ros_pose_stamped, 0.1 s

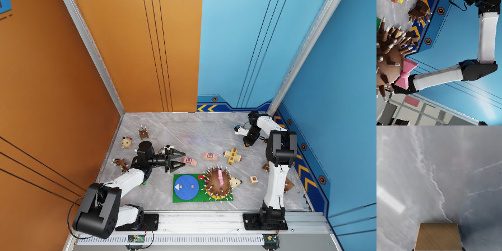R 437 -331 28, 0 -1 -100, 74 -67 1, 31. L 235 84 204, 9 -99 -9, 42 -5 91, 56. Camera -124 56 884, 65 0 -76, 0 -100 -1
right_pose: {position: {x: 0.4370, y: -0.3309, z: 0.0284}, orientation: {x: 0.914, y: 0.405, z: 0.000, w: 0.004}}
right_gripper: {position: 0.0310}
left_pose: {position: {x: 0.2345, y: 0.0843, z: 0.2035}, orientation: {x: 0.714, y: 0.186, z: -0.114, w: 0.665}}
left_gripper: {position: 0.0559}

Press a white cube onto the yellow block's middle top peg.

right_pose: {position: {x: 0.4362, y: -0.3307, z: 0.0337}, orientation: {x: 0.914, y: 0.405, z: 0.001, w: 0.003}}
right_gripper: {position: 0.0000}
left_pose: {position: {x: 0.2346, y: 0.0842, z: 0.2035}, orientation: {x: 0.714, y: 0.187, z: -0.114, w: 0.665}}
left_gripper: {position: 0.0550}
